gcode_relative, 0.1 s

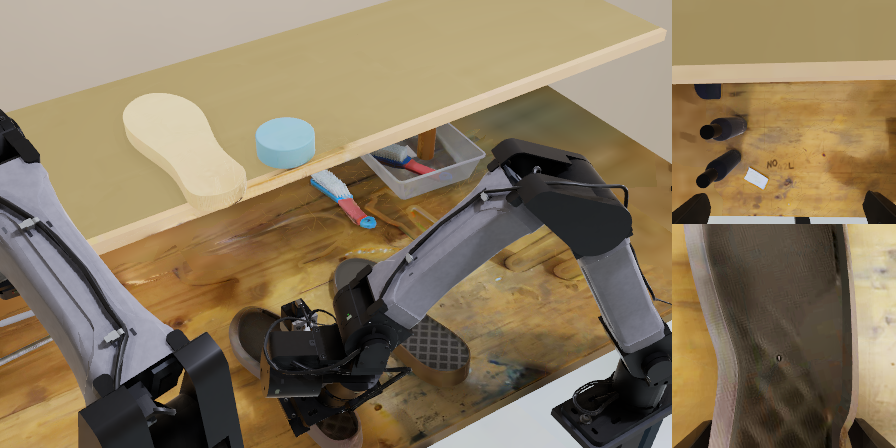R 208 50 19, 51 0 -86, 1 -100 1, 79. L 272 360 310, 44 1 -90, 1 -100 -1, 92. Camera -364 356 854, 66 -39 -64, -51 -86 0

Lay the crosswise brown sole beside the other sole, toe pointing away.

T1 G91 G1 X0.0 Y0.2 Z-0.5 A0.0 B0.0 C0.0 S72.5
